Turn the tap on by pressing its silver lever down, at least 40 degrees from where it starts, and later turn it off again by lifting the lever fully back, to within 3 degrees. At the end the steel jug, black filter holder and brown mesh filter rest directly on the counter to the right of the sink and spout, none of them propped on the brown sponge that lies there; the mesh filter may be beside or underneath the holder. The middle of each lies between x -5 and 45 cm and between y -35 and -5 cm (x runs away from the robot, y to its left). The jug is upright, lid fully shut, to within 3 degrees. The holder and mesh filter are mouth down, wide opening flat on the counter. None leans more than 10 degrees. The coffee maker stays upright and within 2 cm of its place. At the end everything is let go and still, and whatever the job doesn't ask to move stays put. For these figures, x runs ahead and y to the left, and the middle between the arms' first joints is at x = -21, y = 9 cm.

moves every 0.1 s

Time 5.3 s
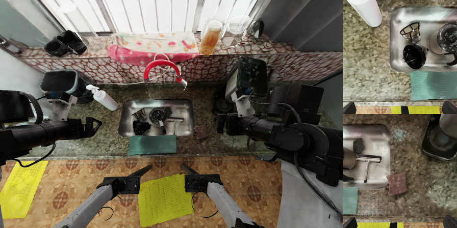C568 R557593281498588547600501504095 L417595277501589545600498502095

R496502505500502507465
R492503510501505514465
R485506516501508525482
R481507521501511532500
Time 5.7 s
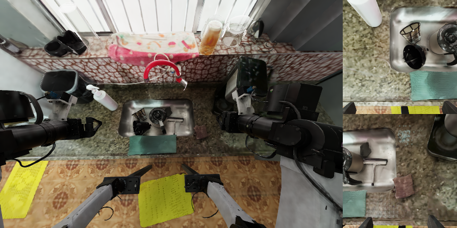C568 R556594283490587548599513499060 L417595277501589545600498502095

R477508523501512537500
R474506525501512539500
R473504526502512540500
R473501527503512541500
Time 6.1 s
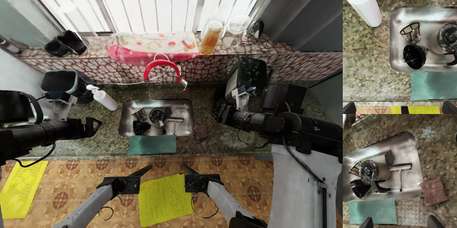C568 R551598289470581550590541488060 L417595277501589545600498502095

R474500527503513541500
R475498528504513542500
R475495529504513541500
R476492528505513541500
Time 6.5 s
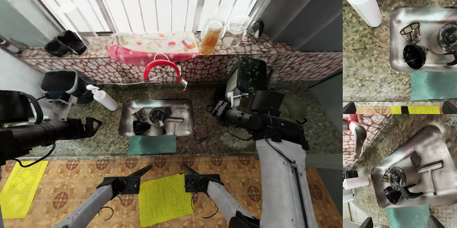C568 R543605297448565555562574473060 L417595277501589545600498502095

R477486528507513540500
R477482528509513540500
R477480530509512539500
R476478531509512539500
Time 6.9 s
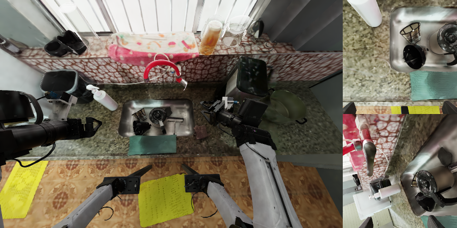C568 R537609304438543566525590465060 L417595277501589545600498502095

R475477534510511537500
R475475536510511535500
R476473537511508525500
R479477537509506516500
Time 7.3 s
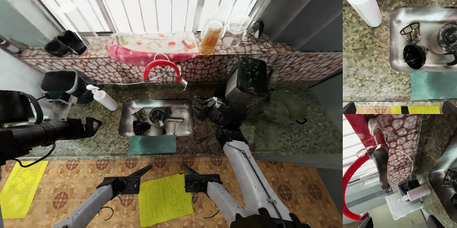C568 R529610311434524572496594466060 L417595277501589545600498502095

R489479526508505508500
R496481516507504504500
R502481509506503502500
R501484507506502501500
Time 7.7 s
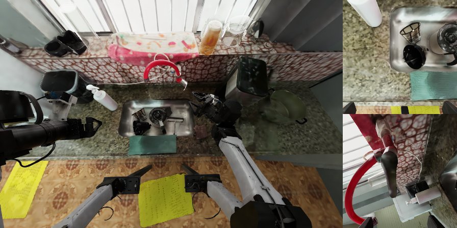C568 R526608317435517574489594469060 L417595277501589545600498502095

R500486505505501501500
R500487505504501500500
R500490504503500500500
R499493503
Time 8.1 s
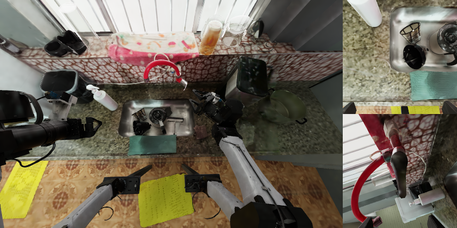C568 R526605318436514576488595472060 L417595277501589545600498502095

R499499501
R499502500
R500503500
R500502499
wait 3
R496504506
R492506512
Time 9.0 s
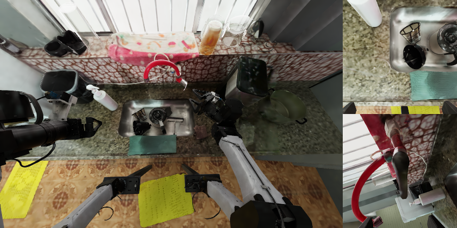C568 R526604318436514575488595472060 L417595277501589545600498502095

R486508521501500500500
R483506527
R483501528503501500500
R484497526503502500500
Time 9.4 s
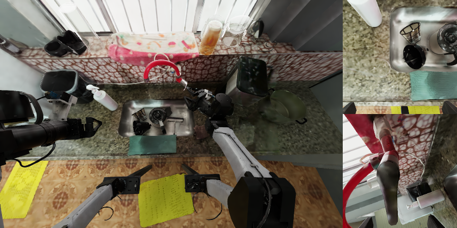C568 R520609325434515574489595470060 L417595277501589545600498502095

R489494521503502500500
R492495517503502500500
R497496511502502500500
R499498506
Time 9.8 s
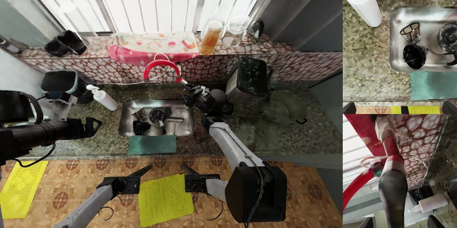C568 R516609330435514575489595472060 L417595277501589545600498502095

R501497503
R501497502
R500497502
R500497502
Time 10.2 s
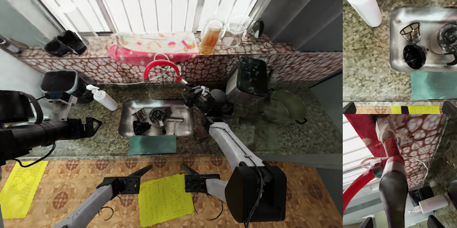C568 R516609331435514575489595472060 L417595277501589545600498502095

R500497502
R500498501
hold
hold
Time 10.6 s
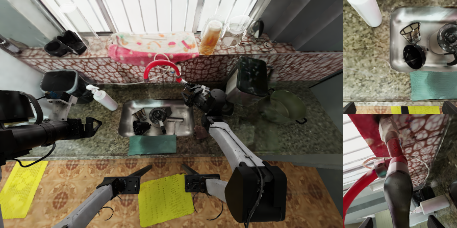C568 R516608331436513575488596473060 L417595277501589545600498502095

hold
hold
R500501500500500500460
R500501500500500500460
R500501500500500500469
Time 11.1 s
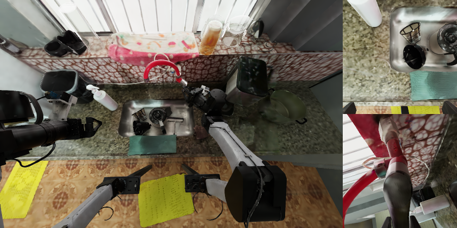C568 R516608331436513575488596473020 L417595277501589545600498502095

R500501500500500500489
R500501500499500500492
R500501500500500500492
R500501500500500500492
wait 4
R500503499503500495490
R500504499507499491490
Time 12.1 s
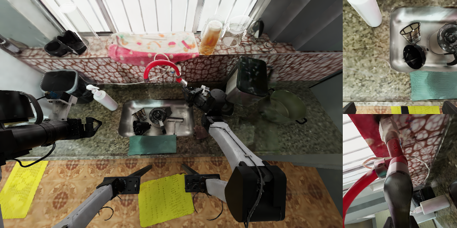C568 R516608331436513575489596474019 L417595277501589545600498502095

R500507498513498484490
R500510498518497478490
R500512498523496472490
R501514498526496469490
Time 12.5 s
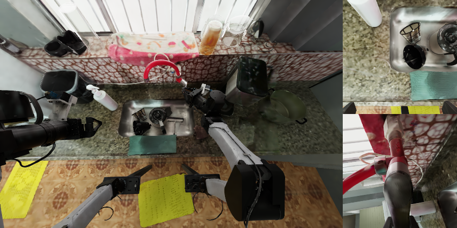C568 R516610331436513575507599488018 L417595277501589545600498502095

R502514499528495467490
R503515500529495466490
R503514500528495467490
R504513501527495468490
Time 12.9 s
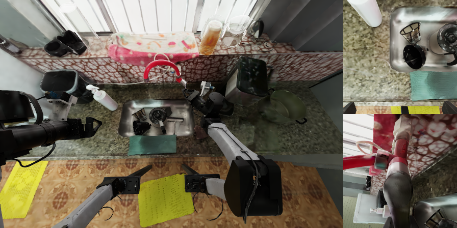C568 R517613331436513576532594510018 L417595277501589545600498502095

R503511501523496472490
R503510501520496476490
R502507500514497483490
R501505499509498489490
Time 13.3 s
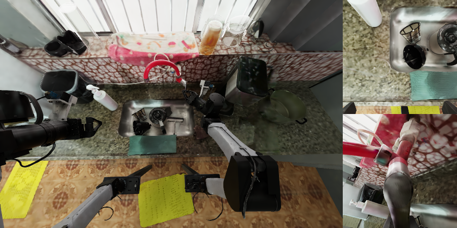C568 R518615332436513576551581528018 L417595277501589545600498502095

R500504499505499493490
R499503499503499496490
R499503498503499497490
R499503498502499497490
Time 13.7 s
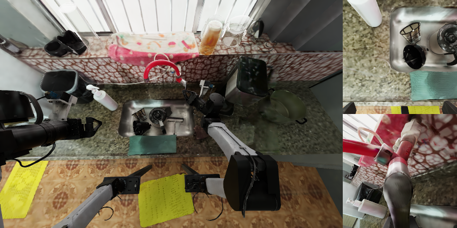C568 R518615332436513576553579531018 L417595277501589545600498502095

R499503498502500498490
R499503498
R499502498
R499502498
